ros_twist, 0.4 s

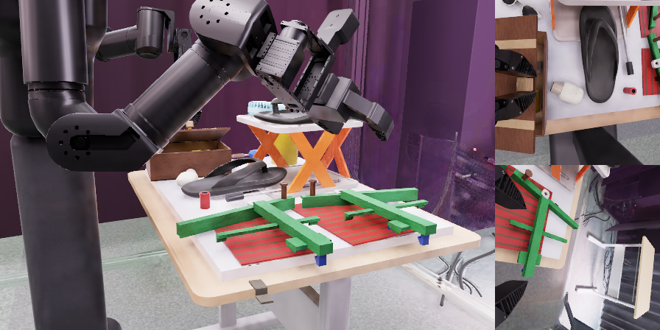R 477 -342 199, 78 19 -60, 25 -97 3, 94. L 312 223 154, -3 -32 -95, -100 9 1, 22. Camera 0 -954 336, 37 90 -24, 92 -38 0

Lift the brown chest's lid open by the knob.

right_twist: {linear: {x: 0.000, y: 0.000, z: 0.000}, angular: {x: 0.00, y: 0.00, z: 0.00}}
right_gripper: {position: 0.094}
left_twist: {linear: {x: 0.011, y: 0.142, z: 0.122}, angular: {x: -0.19, y: 0.03, z: -0.01}}
left_gripper: {position: 0.015}
